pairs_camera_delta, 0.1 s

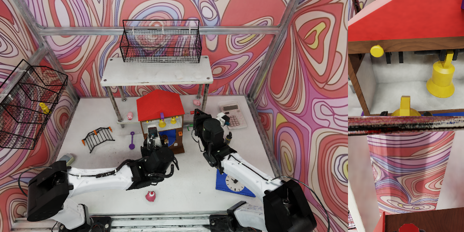R 100 -15 797, -20 -67 72, 4 73 69, 14. L -85 79 765, -15 -67 73, 99 -11 10, 27. Camera 873, -1 -63 -78

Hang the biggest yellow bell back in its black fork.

R: position x=+2 y=-1 z=+0 rotation rx=+0.0 ry=+0.2 rz=+0.3 grip=-3 | L: position x=-5 y=-6 z=-8 rotation rx=+1.1 ry=+1.0 rz=-1.5 grip=-10
